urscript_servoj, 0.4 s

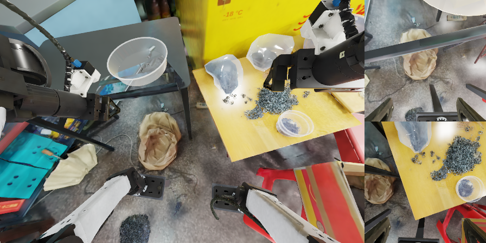R joints -12 76 98 -85 -7 -11, 271 -236 314, 47 2 -88, 2 -100 -1, 93. L joints 25 63 77 -80 11 24, 212 265 257, 45 -1 -90, -1 -100 0, 79. Camera 44 -36 548, 43 15 -89, 12 -99 -11
servoj([-0.2123, 1.3324, 1.7190, -1.4823, -0.1206, -0.1984]) # right
rq_move(0) # right
servoj([0.4441, 1.0945, 1.3419, -1.3963, 0.1989, 0.4152]) # left
rq_move(40) # left

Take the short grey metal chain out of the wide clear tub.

servoj([0.4607, 1.0910, 1.3133, -1.4020, 0.2715, 0.5723]) # left
rq_move(69) # left
